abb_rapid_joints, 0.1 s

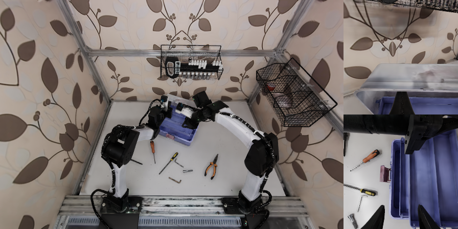R joints 30 106 98 -50 -18 -31, 375 -22 207, 27 53 -80, 91 -42 3, 46. L joints -25 115 64 47 0 1, 520 68 210, 90 -42 -6, -42 -91 -1, 0. Camera -127 45 885, 64 1 -77, 1 -100 -1
T_ROB_R: MoveAbsJ [30.4,106.5,97.7,-49.6,-18.1,-30.7], vmax, fine, tool0;
T_ROB_R: g_MoveTo 46.0;
T_ROB_L: MoveAbsJ [-24.8,114.7,64.0,46.9,0.4,0.9], vmax, fine, tool0;
T_ROB_L: g_MoveTo 0.0;

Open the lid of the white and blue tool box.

T_ROB_R: MoveAbsJ [29.1,108.7,92.7,-43.0,-19.7,-31.2], vmax, fine, tool0;
T_ROB_R: g_MoveTo 46.5;
T_ROB_L: MoveAbsJ [-24.8,115.0,64.2,43.7,0.4,0.5], vmax, fine, tool0;
